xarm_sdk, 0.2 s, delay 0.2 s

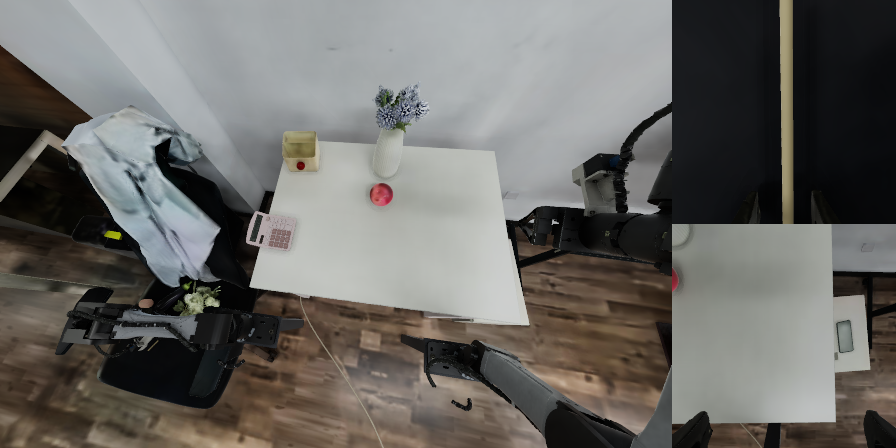R 267 -351 322, 46 -1 -89, 0 -100 0, 93. L -80 763 -289, -26 16 -95, 55 83 -1, 32. Camera 60 -5 741, 37 11 -92, 13 -99 -7
right.set_servo_cartesian([266.9, -351.0, 322.0, 179.7, -27.5, -0.1])
right.set_gripper_position(845)
left.set_servo_cartesian([-80.0, 763.4, -289.1, -179.5, -17.6, 146.2])
left.set_gripper_position(293)

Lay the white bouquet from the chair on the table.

right.set_servo_cartesian([266.7, -351.0, 321.9, 179.7, -27.5, 0.0])
right.set_gripper_position(850)
left.set_servo_cartesian([-77.9, 760.8, -292.1, -179.8, -16.5, 145.7])
left.set_gripper_position(193)
